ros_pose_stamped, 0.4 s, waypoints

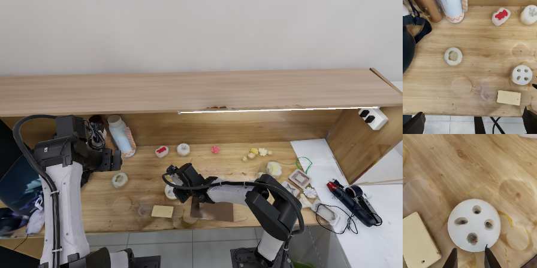R 289 73 83, 43 52 -74, 74 -67 -3, 24. L 274 291 327, 50 1 -86, 0 -100 -1, 92. Camera -127 -5 864, 69 -5 -72, -7 -100 0
right_pose: {position: {x: 0.2894, y: 0.0734, z: 0.0825}, orientation: {x: -0.854, y: -0.374, z: -0.323, w: 0.161}}
right_gripper: {position: 0.0239}
left_pose: {position: {x: 0.2737, y: 0.2912, z: 0.3270}, orientation: {x: -0.965, y: -0.001, z: -0.261, w: 0.004}}
left_gripper: {position: 0.0918}

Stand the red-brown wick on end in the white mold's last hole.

right_pose: {position: {x: 0.3010, y: 0.0817, z: 0.1101}, orientation: {x: -0.846, y: -0.377, z: -0.343, w: 0.155}}
right_gripper: {position: 0.0241}
left_pose: {position: {x: 0.2738, y: 0.2911, z: 0.3271}, orientation: {x: -0.965, y: 0.000, z: -0.261, w: 0.004}}
